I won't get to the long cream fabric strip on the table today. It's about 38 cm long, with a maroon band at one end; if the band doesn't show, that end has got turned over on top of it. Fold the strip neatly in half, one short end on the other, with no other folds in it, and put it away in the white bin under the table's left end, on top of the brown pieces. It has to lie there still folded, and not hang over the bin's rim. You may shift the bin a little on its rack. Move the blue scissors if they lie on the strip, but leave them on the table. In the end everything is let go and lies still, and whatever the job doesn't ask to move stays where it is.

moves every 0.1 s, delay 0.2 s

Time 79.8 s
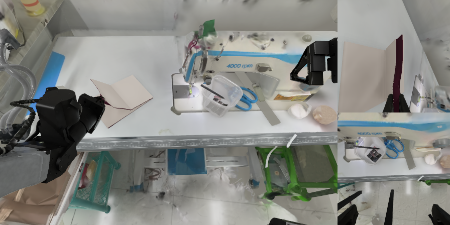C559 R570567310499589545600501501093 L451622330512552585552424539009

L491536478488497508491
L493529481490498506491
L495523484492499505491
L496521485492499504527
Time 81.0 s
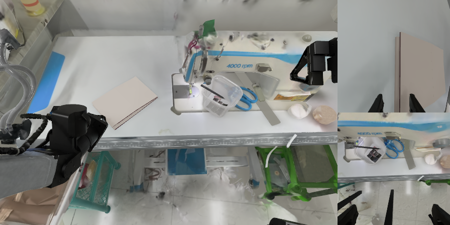C559 R570567310499589545600501501093 L447637321503568574557438554034

L498497507479508499500
L499503500476509499500
L499509493472510499500
L498509491472510498500
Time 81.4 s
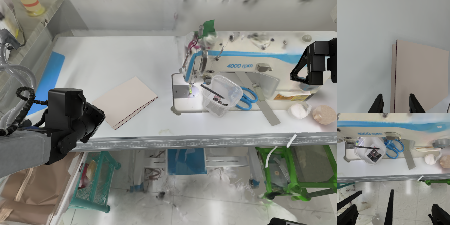C559 R570567310499589545600501501093 L445634325505577563560447560034

L498506492472510498500
L498504491473509497500
L498503491472509498500
L497503489472509498500
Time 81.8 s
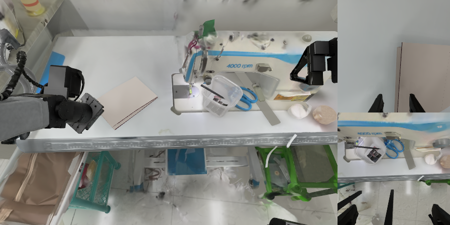C559 R570567310499589545600501501093 L444636327508590542566463566034

L497502489472509498500
L498501486479506497500
L500500484486503497500
L501499484491501497500
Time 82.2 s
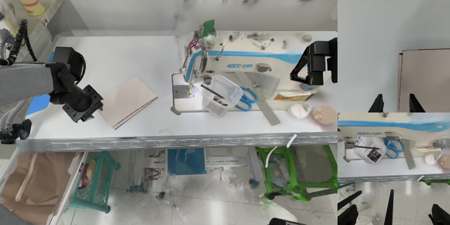C559 R570567310499589545600501501093 L442637329510598520571479567034

L501498489494500497500
L501497494496499497500
L501497497498499497500
L501497499
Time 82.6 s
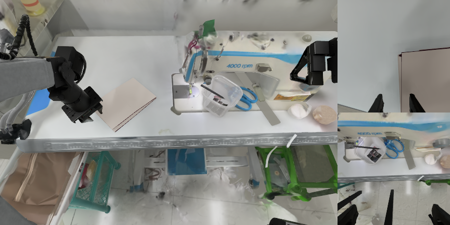C559 R570567310499589545600501501093 L442637326511599511573484566034

L501497501
L501498502
L500498502
hold
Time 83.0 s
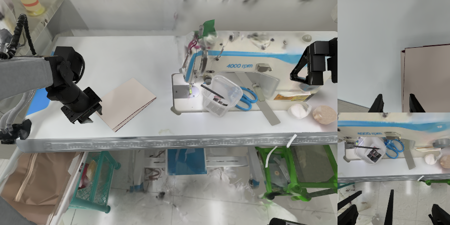C559 R570567310499589545600501501093 L443637325513599509572484567034

hold
hold
hold
hold
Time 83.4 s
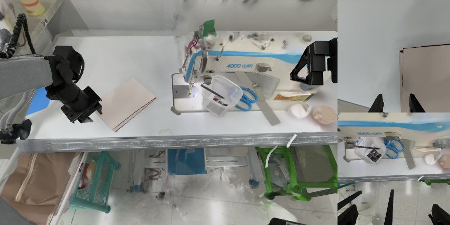C559 R570567310499589545600501501093 L443636325513599510572484567034

L508504502500498500500
L517507504500496500500
L516517504500496500500
L513525503500497501500
L506523502
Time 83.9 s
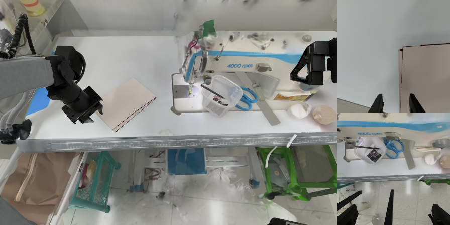C559 R570567310499589545600501501093 L444637325514599509571484568034

L502517499
L500514497
L500514496
L500514495
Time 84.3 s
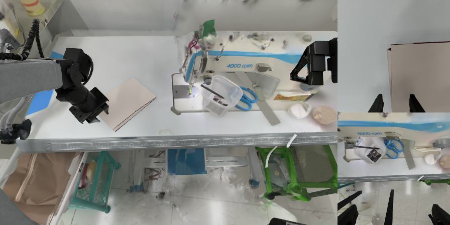C559 R570567310499589545600501501093 L447639327514598511570482569034

L500514495
L500513495498499501465
L499512495497500501465
L496513491496499502484
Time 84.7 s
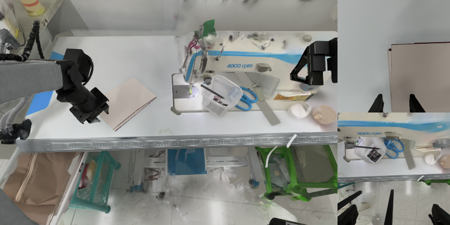C559 R570567310499589545600501501093 L447639328515598513570480569025

L497514488494500502491
L497513488494500502491
L497513488494500502491
L497492487493499504491
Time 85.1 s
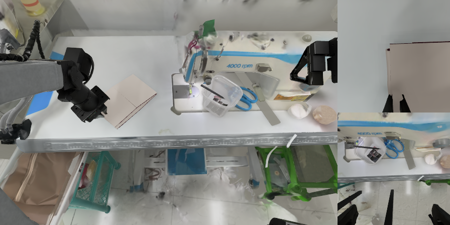C559 R570567310499589545600501501093 L448639329515598515569479569009

L496470486492497505491
L490454478491494505491
L486441472492491505491
L481434463494489505491
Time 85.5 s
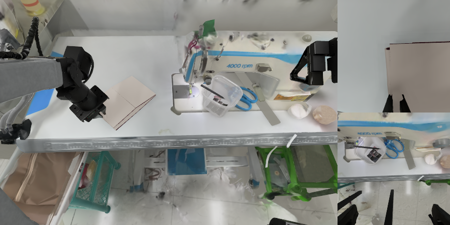C559 R570567310499589545600501501093 L447637328513599511568483571009

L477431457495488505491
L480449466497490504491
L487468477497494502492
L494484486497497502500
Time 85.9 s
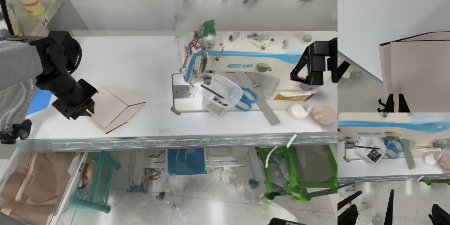C559 R570567310499589545600501501093 L443622320508599507562489578004

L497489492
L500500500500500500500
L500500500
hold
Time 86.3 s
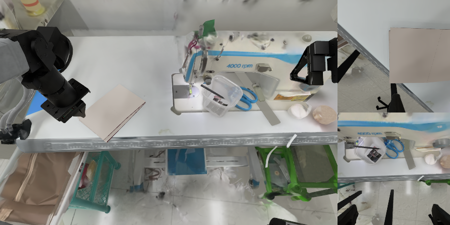C559 R570567310499589545600501501093 L441618316507600504559493580000

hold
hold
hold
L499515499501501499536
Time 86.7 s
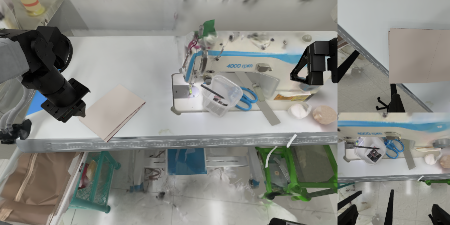C559 R570567310499589545600501501093 L441618316507600505559492580000

L498529499503502498536
L498535500504502497524
L499533506507503496500
L500527512509503496500
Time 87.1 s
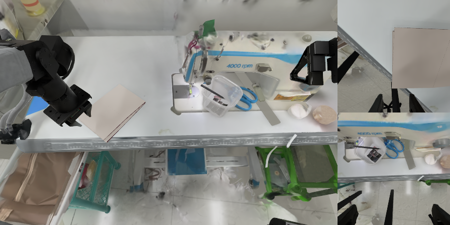C559 R570567310499589545600501501093 L440624314507600503559493581034

L501525513509504497500
L501522512507504497500
L502515511506503498500
L502512509504502498500
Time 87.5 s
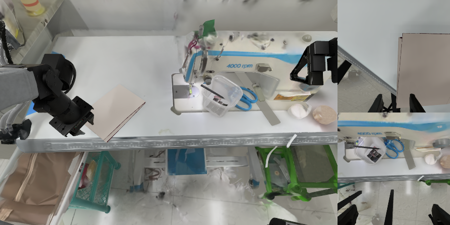C559 R570567310499589545600501501093 L439635313509599508560488579035

L502510507503502498500
L501511505502502499500
L501512503
L501512502
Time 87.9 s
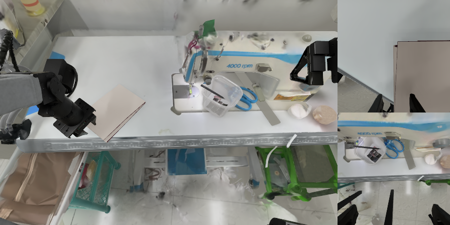C559 R570567310499589545600501501093 L440638315510599511560485579035

L501512502
L501514501
L501513500
L501512499
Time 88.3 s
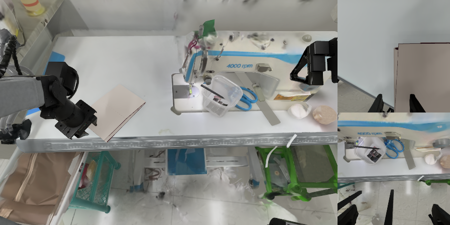C559 R570567310499589545600501501093 L440639315511599512560484578035

L501512498
L501511498
L501511497
L501511497
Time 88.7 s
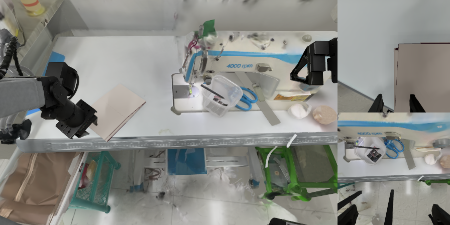C559 R570567310499589545600501501093 L440640316511599513560483578035

L501511497
L501511497
L501511497
L500511497
L501511497
L501511497
L501511497
L500511497498502499465
L501511497498502499465
L498512492495501501484
L498513490495501501491
L498513490495501501491
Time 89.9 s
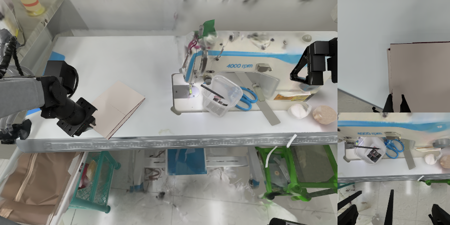C559 R570567310499589545600501501093 L441639318513598516560479577009

L498513490495501501491
L498513490495501501491
L498513490494501501491
L498513490494501501491
L498513490495501501491
L498513490495501501491
L498513490495501501491
L498513490495501501491
L498513490494501501491
L498500490494500502491
L498487490493500502491
L497475490492499503491
L498464490493499503491
L498455493495498503491
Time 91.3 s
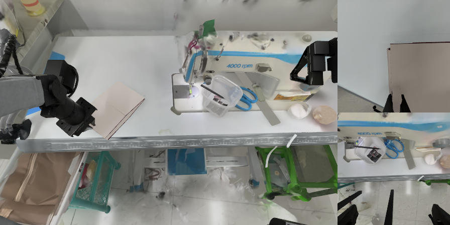C559 R570567310499589545600501501093 L440638317512598514560482578009

L497448493496497503491
L497445492496496503491
L496446489494496504491
L498462487494497503491
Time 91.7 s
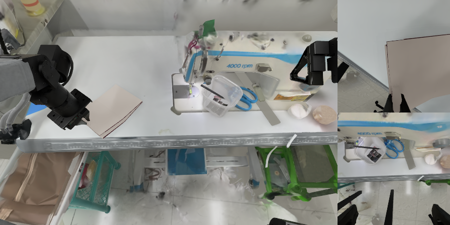C559 R570567310499589545600501501093 L439625317509599510559487580009

L499476487495498502491
L501487488497499501491
L501489492
L501489496
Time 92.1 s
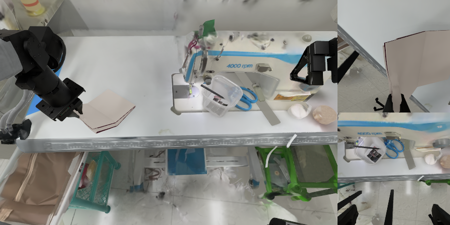C559 R570567310499589545600501501093 L438618316507600505557492582009

L501489498
L501490499
L501493500
L500496502
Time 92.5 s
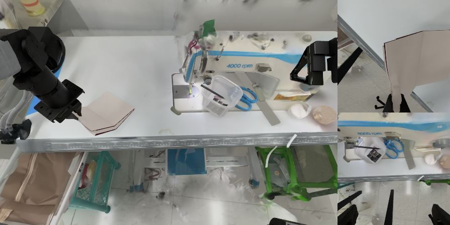C559 R570567310499589545600501501093 L438617314507600504557493582009

L500498502
L500499502
hold
hold
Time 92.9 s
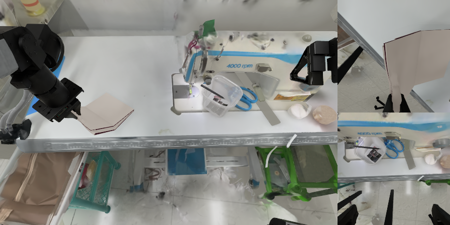C559 R570567310499589545600501501093 L438615314507600505557492582009

hold
L496495488500496501491
L491490474499492501491
L487487461498489501491
L489492463497490500491
L487498460495489500491
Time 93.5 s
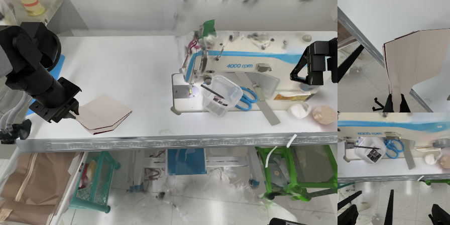C559 R570567310499589545600501501093 L438612312506600507554491584009

L487503458494489500491
L485503451494488500491
L488502460495491500491
L488503460495491500491
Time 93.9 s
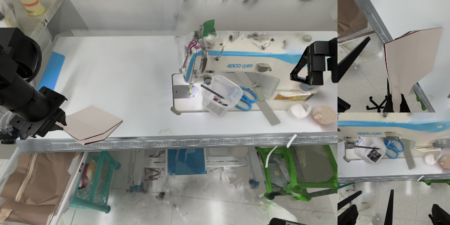C559 R570567310499589545600501501093 L434609301505600508545491589009

L488506458495491500491
L487509452494490500491
L484509450494490500491
L482511452494490499491
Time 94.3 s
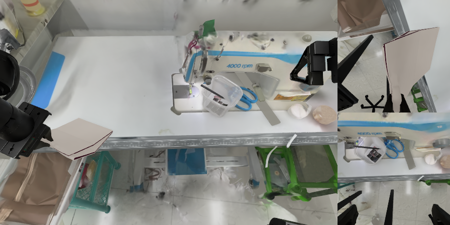C559 R570567310499589545600501501093 L430607289504600508536491593009

L481514453494491499491
L479519456496495499491
L477521460499499498491
L478522466501501497491
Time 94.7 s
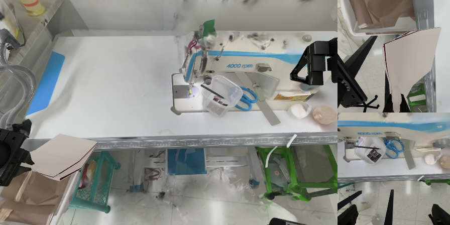C559 R570567310499589545600501501093 L424608276502600508522492597009

L477524474503505497491
L476527481505507497491
L472529485508508497491
L480522494507509498491
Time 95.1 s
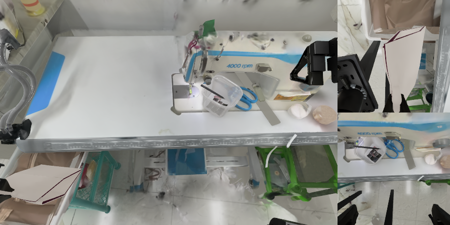C559 R570567310499589545600501501093 L415614263502600508512492599009

L478522498508510498491
L476525499510510498491
L470530495510506498491
L469534499513507499491
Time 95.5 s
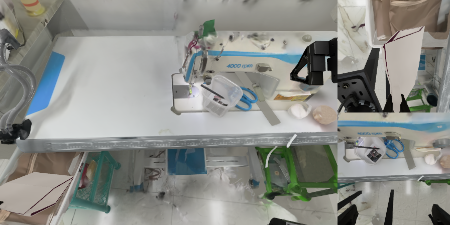C559 R570567310499589545600501501093 L407619258503599512513487598009

L468535506516508500491
L468536510518507500491
L470537517521507500491
L472537524523506501491
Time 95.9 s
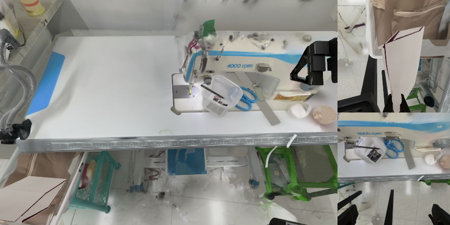C559 R570567310499589545600501501093 L397629254507598520511479597009

L474537528524506502491
L479537533522504502491
L483536536521503502491
L489531535518502502491
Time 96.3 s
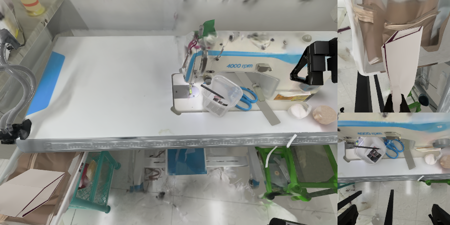C559 R570567310499589545600501501093 L389641258511593535512464593009

L495529538516502502491
L501529541515501501491
L503525537513500500491
L501522513510498500491
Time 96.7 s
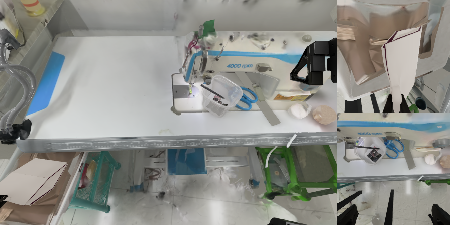C559 R570567310499589545600501501093 L386651267511589545515454587009

L497518491507497500491
L496520474503498501491
L499523467500501500491
L504518478500504500491
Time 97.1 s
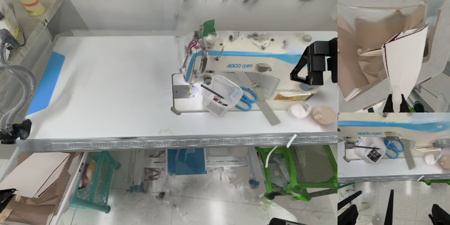C559 R570567310499589545600501501093 L384658268509586550512450586009

L505522483495505501491
L504525487491505502491
L504529487489503502491
L505524490491503501491
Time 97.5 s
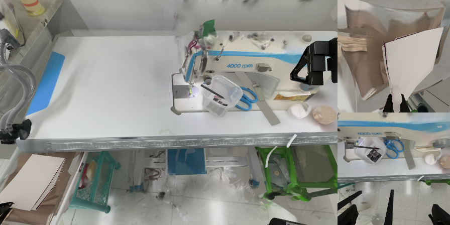C559 R570567310499589545600501501093 L383662261508588546513453587009

L505522493492502501491
L507521495492501500491
L508521497492500500491
L509520497493500499491
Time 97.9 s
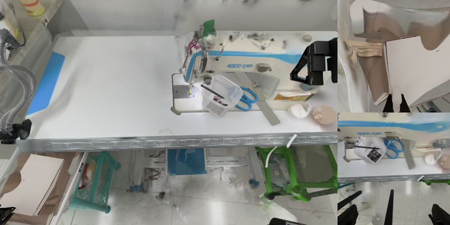C559 R570567310499589545600501501093 L382668259507593537516463591009

L510518497494499499491
L510518496495499498491
L511518497495499498491
L511517497495499498491
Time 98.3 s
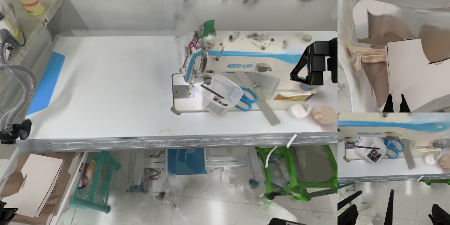C559 R570567310499589545600501501093 L381672258505596529518470594009

L511514497497499498491
L511511497498499498491
L512509497499499497491
L513508497500499497491
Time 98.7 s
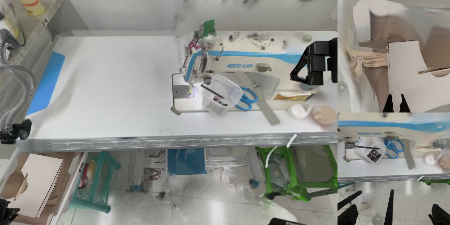C559 R570567310499589545600501501093 L381674258504597525518475595009

L514508498500499496491
L514508498500500496491
L513507498500500496491
L511505498500500496491
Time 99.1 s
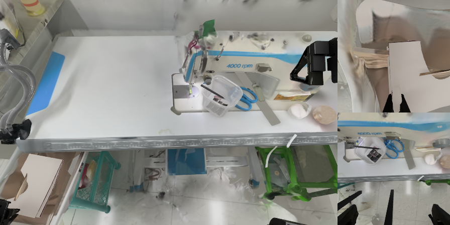C559 R570567310499589545600501501093 L381675258503597524518476595009

L511503498500500496491
L511503499500500496491
L511502499500500496491
L509502499500500496491
